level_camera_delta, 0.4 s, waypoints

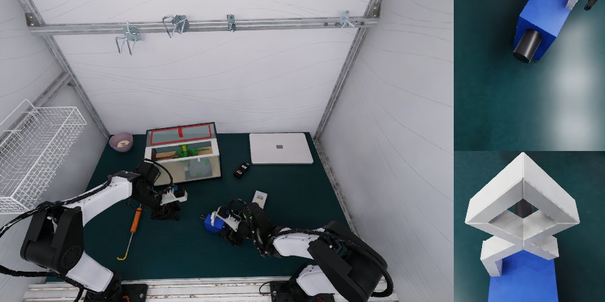R -33 800 341, -77 53 34, 41 0 91, 63. L -203 762 373, 64 76 -9, 5 -16 -99, 38. Camera 856, -1 74 67, 100 2 0

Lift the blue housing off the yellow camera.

R500499500499498500501 L527494500511517484501
